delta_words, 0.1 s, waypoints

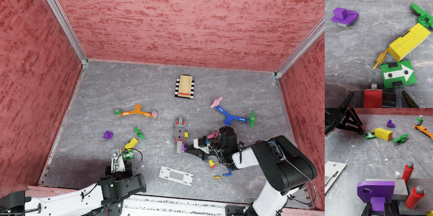R 118 791 209, -96 26 7, 7 -1 100, 15. L -172 799 151, -12 69 71, 99 3 15, 56. Camera 827, 1 88 47, 100 -1 0

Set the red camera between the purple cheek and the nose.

R up 1 tipaway 0 close 15 L right 2 down 8 near 2 tipnear 2 cw 1 open 1
